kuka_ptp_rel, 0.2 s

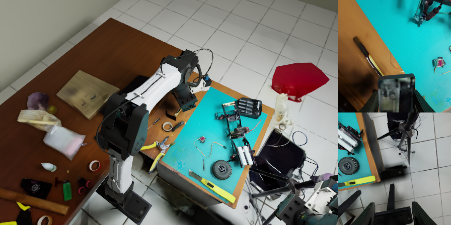R joints -16 69 76 -81 -1 -5, 221 -251 225, 28 -5 -96, -20 -98 0, 54. L joints 2 114 99 -63 12 33, 427 172 118, 20 -20 -96, -54 -84 7, 47. Camera 45 13 784, 40 26 -88, 54 -84 0

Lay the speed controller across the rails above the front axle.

R: GRIP(54.1)
L: PTP_REL {A1 -2.72, A2 1.86, A3 2.65, A4 -0.27, A5 -0.06, A6 -0.66}
L: GRIP(36.4)
